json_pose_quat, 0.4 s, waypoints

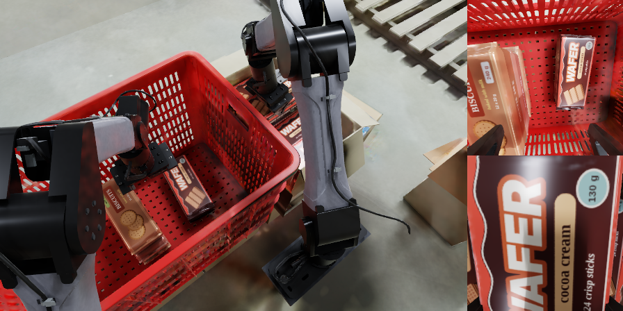R 376 -417 238, -6 -26 -96, -100 -2 7, 77. L 381 -26 247, 16 -4 -99, -9 -100 2, 91. Camera -6 2 911, 40 -30 -87, -60 -80 0
{"right": {"position": [0.376, -0.417, 0.238], "rotation": [0.114, 0.712, -0.690, 0.067], "gripper": 0.077}, "left": {"position": [0.381, -0.026, 0.247], "rotation": [0.015, 0.996, -0.042, 0.083], "gripper": 0.091}}

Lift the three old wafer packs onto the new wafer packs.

{"right": {"position": [0.387, -0.423, 0.326], "rotation": [0.106, 0.706, -0.694, 0.097], "gripper": 0.072}, "left": {"position": [0.380, -0.055, 0.245], "rotation": [0.002, 0.997, -0.044, 0.071], "gripper": 0.092}}
